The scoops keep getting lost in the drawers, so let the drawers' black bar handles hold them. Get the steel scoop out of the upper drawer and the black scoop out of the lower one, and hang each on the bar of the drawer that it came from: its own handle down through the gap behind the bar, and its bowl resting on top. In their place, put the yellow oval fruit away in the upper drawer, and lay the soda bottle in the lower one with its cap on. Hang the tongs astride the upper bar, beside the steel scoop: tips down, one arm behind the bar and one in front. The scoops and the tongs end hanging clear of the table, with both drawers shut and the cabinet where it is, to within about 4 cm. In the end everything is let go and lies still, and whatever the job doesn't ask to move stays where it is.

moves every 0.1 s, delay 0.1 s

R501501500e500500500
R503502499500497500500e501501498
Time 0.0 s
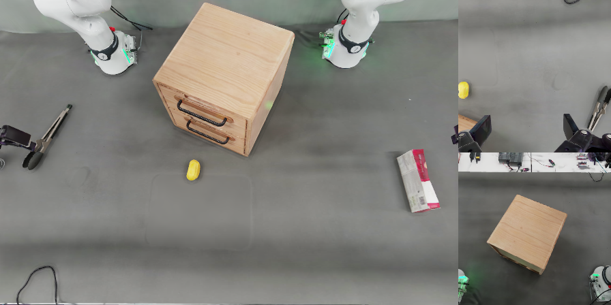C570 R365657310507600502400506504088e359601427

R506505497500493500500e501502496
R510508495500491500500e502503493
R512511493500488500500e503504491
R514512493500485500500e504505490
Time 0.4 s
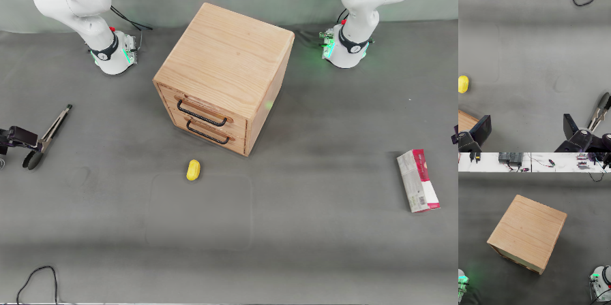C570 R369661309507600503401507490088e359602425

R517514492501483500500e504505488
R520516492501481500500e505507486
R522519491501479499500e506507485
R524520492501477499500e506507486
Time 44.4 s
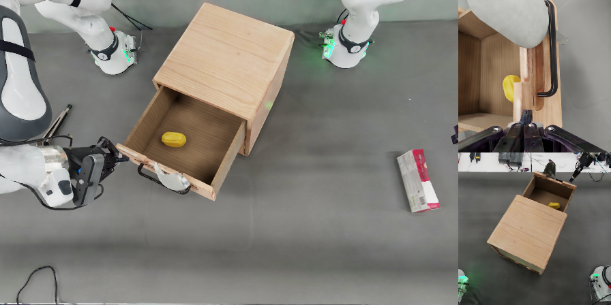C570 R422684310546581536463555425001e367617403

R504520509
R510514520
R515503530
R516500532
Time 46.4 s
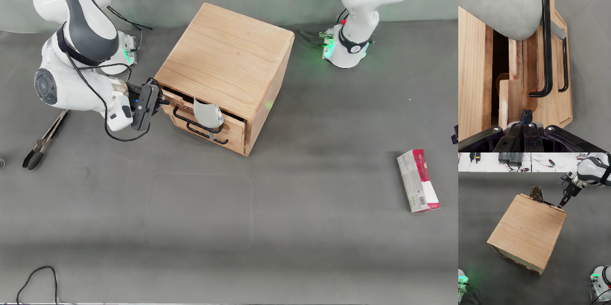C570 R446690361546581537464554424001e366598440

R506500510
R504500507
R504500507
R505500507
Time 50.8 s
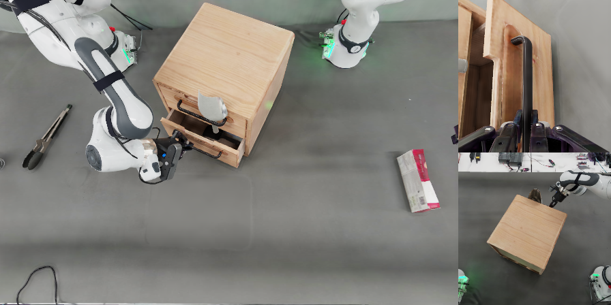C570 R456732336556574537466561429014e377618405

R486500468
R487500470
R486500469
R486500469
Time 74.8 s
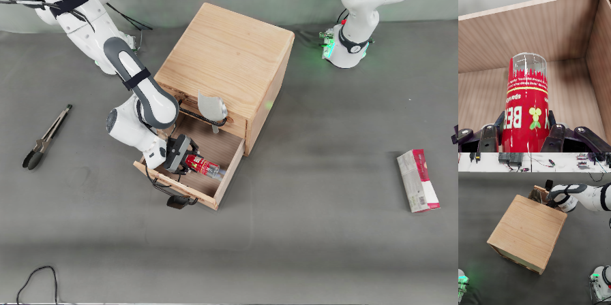C570 R464749326559580487457518411051e388618410

R500514499
R501505498
R500505500
R499505500
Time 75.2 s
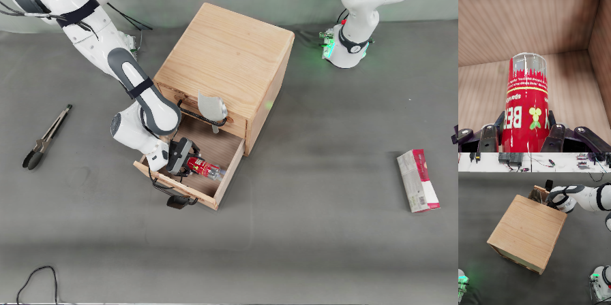C570 R464753326559580487457518411051e389621407

R500501499500500501520
R500499499500500500520
R499500500500500501520
R499501501500500501513
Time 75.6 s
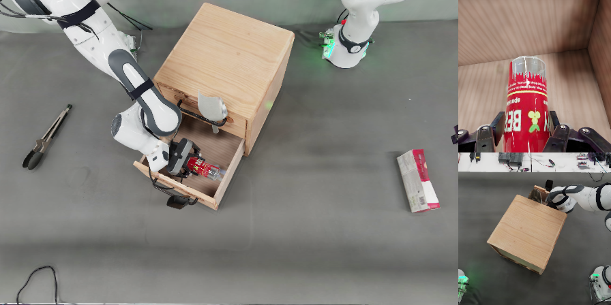C570 R465753325559579487457518411067e389620408

R498480502
R498458503501500500500
R488446504505499500460
R475455505509498502460
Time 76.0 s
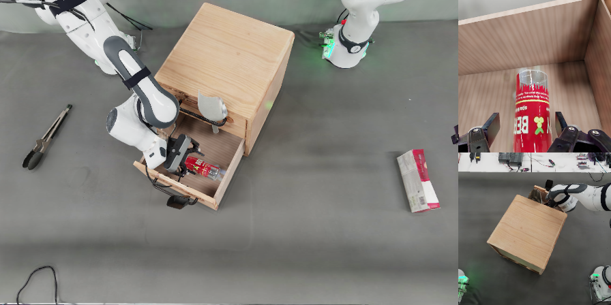C570 R464738326560579489458519412068e385615413

R466464502511497503460
R469461502511496502460
R469459503512497502460
R468461502512497502460
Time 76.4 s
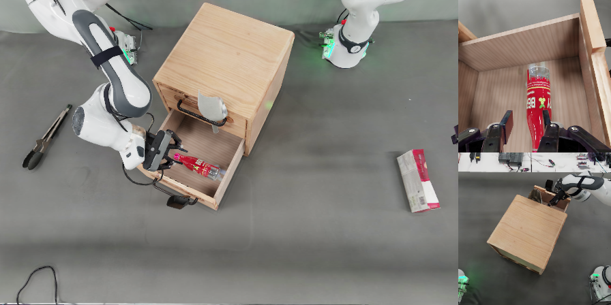C570 R450721327557582504460533414032e378607420

R482479501506498502469
R496495500502499501478
R504506502500500501487
R501504499
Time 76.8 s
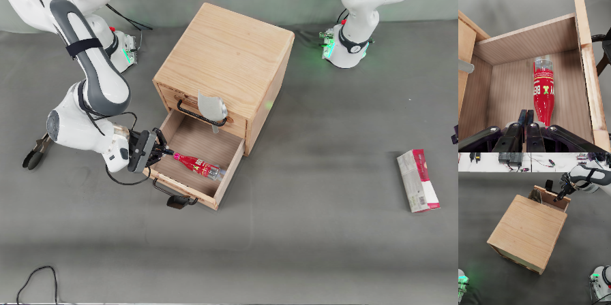C570 R446716328556582511462537415001e374606422

R498499498
hold
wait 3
R489501492505499501500
R478501484510497501500
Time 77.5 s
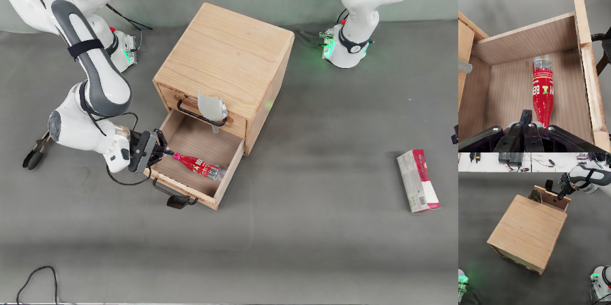C570 R445716327556582512461538416001e375607419

R470502477513496502500
R472502478513497502500
R477501481512497502500
R476500481512496502500
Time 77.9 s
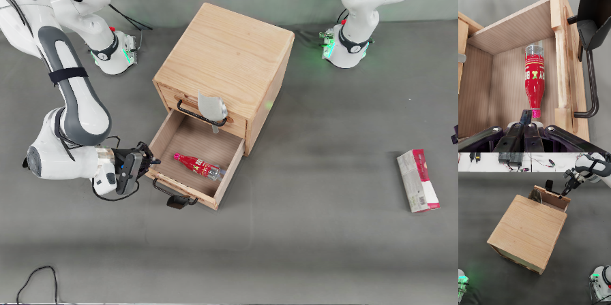C570 R433717318553579530464553423001e374616407

R473502479512496502500
R474504478511497502500
R481512479507498501500
R485519480503499501500
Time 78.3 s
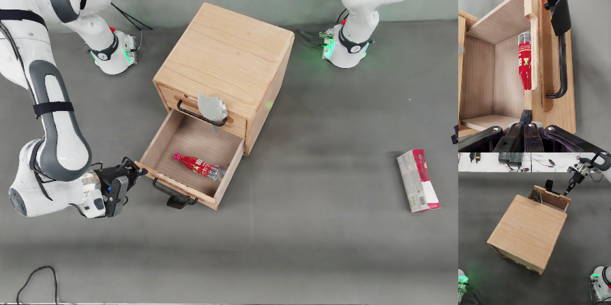C570 R422719310550575543466563430001e373628394

R496524495
R504524510
R512514523
R514504528
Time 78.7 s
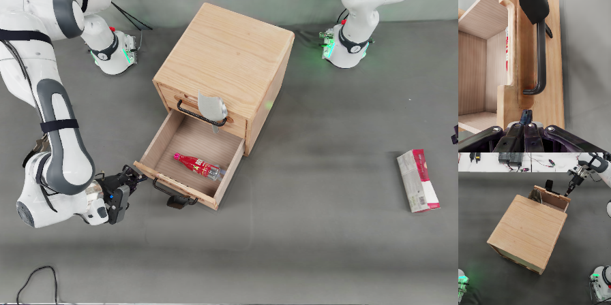C570 R422728312549575544466563430000e374631392

R515498531
R516499533
R516502532
R515501531
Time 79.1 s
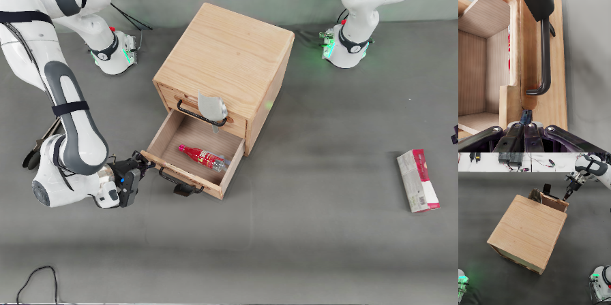C570 R429728325549575544466563430001e376622400

R515501531
R515501531
R515501532
R515501531
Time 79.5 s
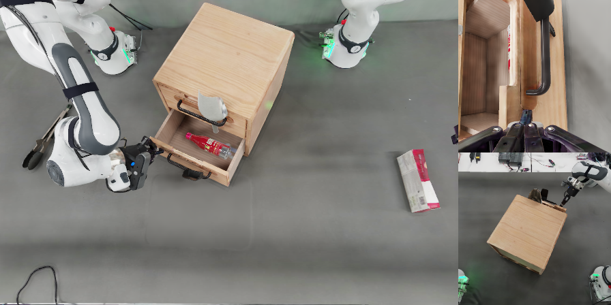C570 R435728337549575544466563430000e376615408

R515501531
R515500531
R515500532
R515500532
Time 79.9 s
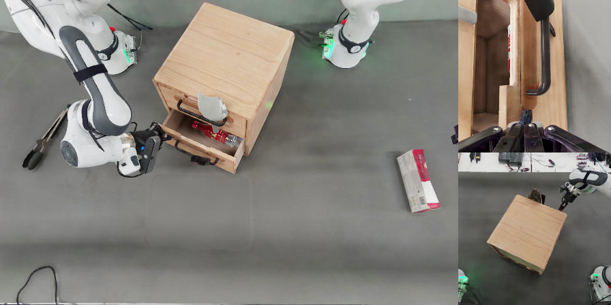C570 R441727350549575544466563430001e376610415

R515500531
R515501531
R513501527
R512500524
